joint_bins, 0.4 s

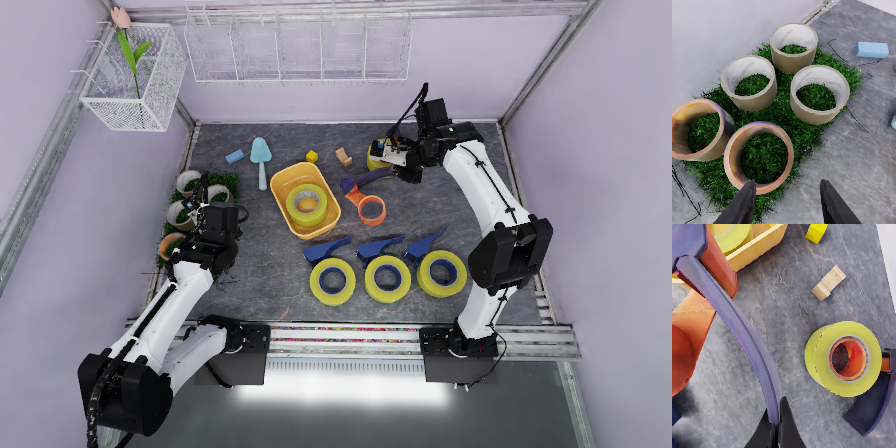R joints 14 115 107 -62 -21 -64, 436 -130 169, 25 43 -87, 96 -19 18, 3. L joints -9 63 38 -30 -36 -39, 282 356 129, 55 49 -67, 66 -75 -1, 46. Camera 0 0 851, 38 3 -93, 2 -100 -3

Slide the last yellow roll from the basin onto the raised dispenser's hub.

128 128 128 128 128 128 0 125 145 149 128 161 176 129
